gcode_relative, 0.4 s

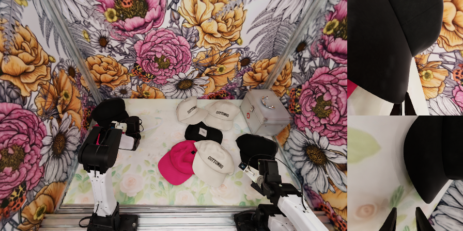R 177 -370 36, 43 -37 -82, 58 -59 56, 27. L 509 320 72, 85 40 -35, 47 -24 85, 5. Camera -61 58 795, 64 -1 -76, -1 -100 0

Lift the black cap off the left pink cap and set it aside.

T1 G91 G1 X0.0 Y0.0 Z0.0 A0.0 B0.0 C0.0 S27.8
T2 G91 G1 X0.4 Y0.3 Z-2.0 A0.0 B0.2 C0.1 S0.0
